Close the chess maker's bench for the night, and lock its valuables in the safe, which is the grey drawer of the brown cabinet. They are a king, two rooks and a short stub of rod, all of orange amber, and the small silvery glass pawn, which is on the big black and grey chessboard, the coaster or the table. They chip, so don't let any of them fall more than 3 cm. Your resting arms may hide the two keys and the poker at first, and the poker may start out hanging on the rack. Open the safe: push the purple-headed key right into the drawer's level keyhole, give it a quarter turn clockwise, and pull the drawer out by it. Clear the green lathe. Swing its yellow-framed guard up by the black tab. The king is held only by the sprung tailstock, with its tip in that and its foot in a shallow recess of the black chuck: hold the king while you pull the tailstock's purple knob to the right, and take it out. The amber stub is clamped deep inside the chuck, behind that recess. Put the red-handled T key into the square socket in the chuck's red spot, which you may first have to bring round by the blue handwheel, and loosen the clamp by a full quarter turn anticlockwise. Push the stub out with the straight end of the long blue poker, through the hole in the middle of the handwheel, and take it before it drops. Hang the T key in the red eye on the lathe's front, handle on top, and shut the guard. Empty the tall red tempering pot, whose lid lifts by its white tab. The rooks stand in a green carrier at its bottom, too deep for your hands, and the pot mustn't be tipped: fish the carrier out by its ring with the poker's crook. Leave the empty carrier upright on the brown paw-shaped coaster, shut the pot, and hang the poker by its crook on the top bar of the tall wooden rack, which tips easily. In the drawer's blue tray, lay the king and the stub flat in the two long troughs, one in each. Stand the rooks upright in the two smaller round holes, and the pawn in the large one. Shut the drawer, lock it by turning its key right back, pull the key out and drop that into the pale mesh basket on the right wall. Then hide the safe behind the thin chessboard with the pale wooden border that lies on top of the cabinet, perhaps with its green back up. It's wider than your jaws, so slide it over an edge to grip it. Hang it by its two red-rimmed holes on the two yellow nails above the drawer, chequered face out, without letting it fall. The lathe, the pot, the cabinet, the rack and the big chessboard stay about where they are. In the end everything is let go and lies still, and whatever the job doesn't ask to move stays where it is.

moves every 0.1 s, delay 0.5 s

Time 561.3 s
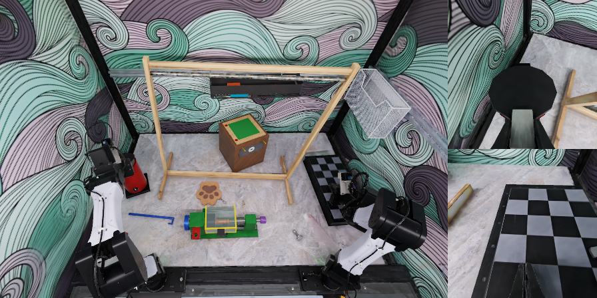C550 R618710372487542590599501514000 L395667370471564571593501537022

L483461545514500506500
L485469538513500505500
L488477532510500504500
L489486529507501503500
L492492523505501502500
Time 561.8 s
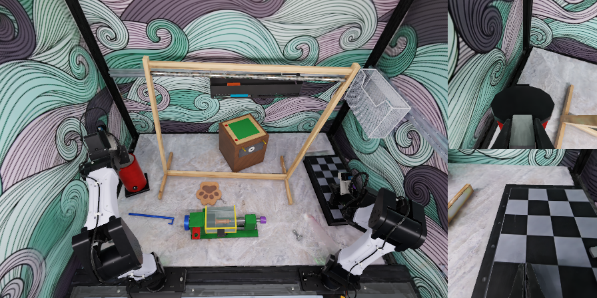C550 R618710372487542590599501514000 L391658380470561574593501536022

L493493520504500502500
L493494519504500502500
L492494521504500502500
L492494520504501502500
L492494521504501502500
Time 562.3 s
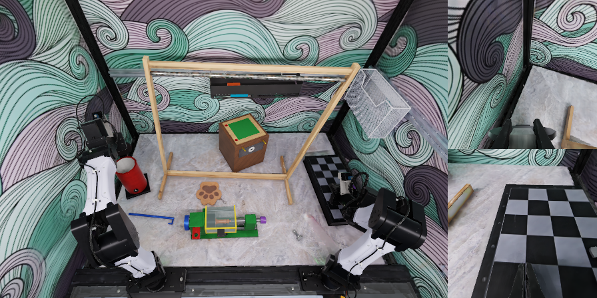C550 R618710372487542590599501514000 L387651390468553579593501537022

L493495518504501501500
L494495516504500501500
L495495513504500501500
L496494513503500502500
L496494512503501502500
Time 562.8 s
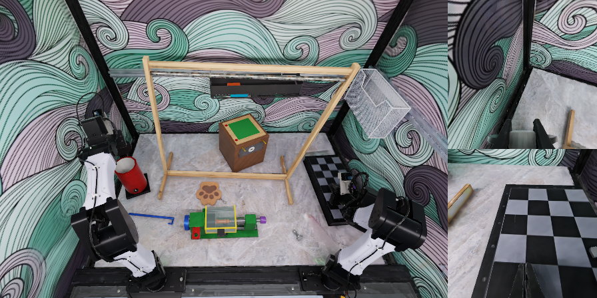C550 R618710372487542590599501514000 L386651393468553579593501537022

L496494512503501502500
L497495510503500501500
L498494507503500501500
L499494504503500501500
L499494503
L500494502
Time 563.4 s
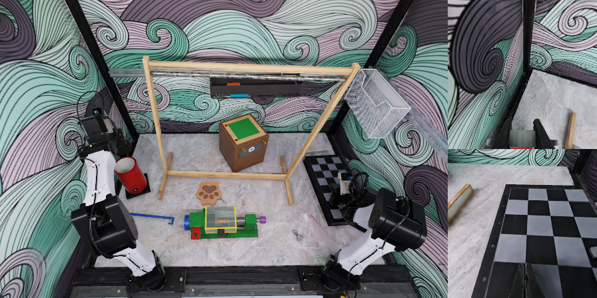C550 R618710372487542590599501514000 L385651395468552579593501537022

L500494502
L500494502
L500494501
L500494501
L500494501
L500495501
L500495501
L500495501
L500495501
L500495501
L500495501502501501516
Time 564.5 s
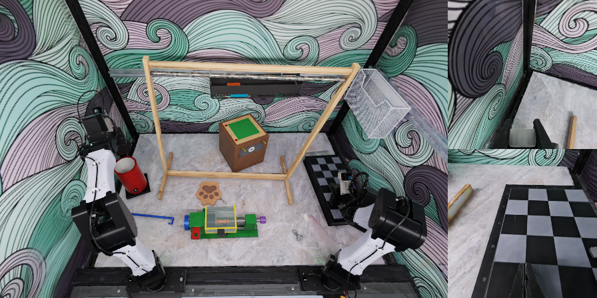C550 R618710372487542590599500514000 L384651397468552579593501537022

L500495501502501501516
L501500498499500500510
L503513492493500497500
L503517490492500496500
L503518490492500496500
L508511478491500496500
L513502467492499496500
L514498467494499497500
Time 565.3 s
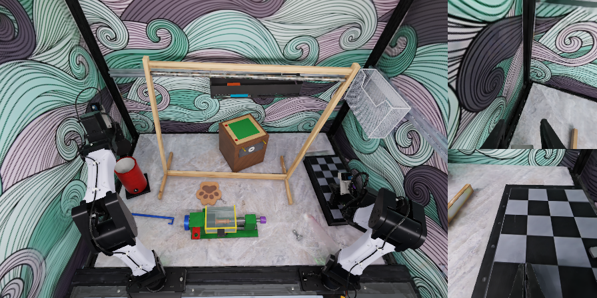C550 R618710372487542590599500514000 L383646400466543584593502537037

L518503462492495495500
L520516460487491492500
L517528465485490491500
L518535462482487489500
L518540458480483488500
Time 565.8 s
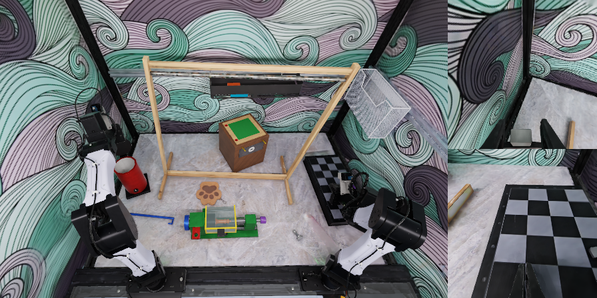C550 R618710372487542590599500514000 L385645396467546582593502537037

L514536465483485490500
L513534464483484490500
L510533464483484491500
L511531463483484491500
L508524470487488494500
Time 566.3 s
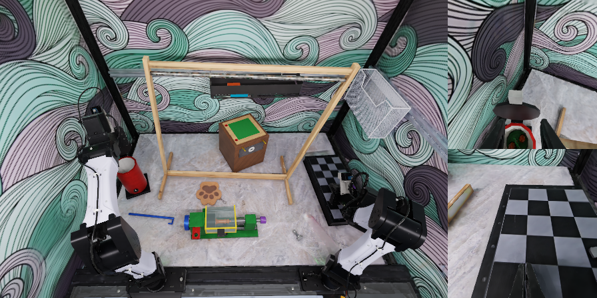C550 R618710372487542590599500514000 L393642385464553577590499543037

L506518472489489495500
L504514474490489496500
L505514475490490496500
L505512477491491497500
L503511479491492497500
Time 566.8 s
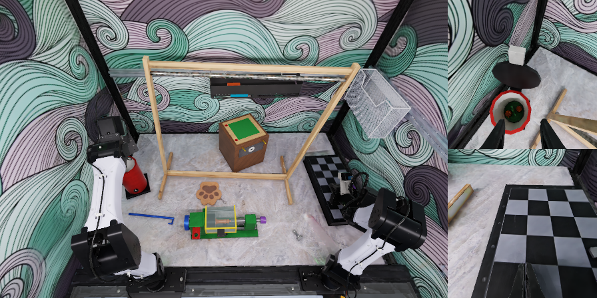C550 R618710372487542590599500514000 L400651376460567562583497556037

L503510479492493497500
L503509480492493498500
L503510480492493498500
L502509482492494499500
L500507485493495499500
